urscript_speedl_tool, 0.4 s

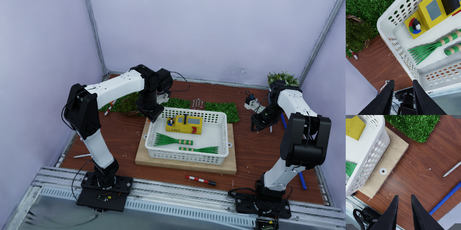R 364 743 673, -18 96 22, 87 5 48, 28. L -86 706 690, -4 98 18, 76 14 -64, 39. Camera 882, 1 71 71, 100 -1 0

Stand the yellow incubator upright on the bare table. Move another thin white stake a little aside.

speedl(in_tool([0.050, 0.231, 0.096, -0.38, 0.14, 0.81]), a=5) # right
rq_move(178) # right
speedl(in_tool([0.174, 0.173, 0.010, -0.04, 0.24, -0.75]), a=5) # left
rq_move(146) # left
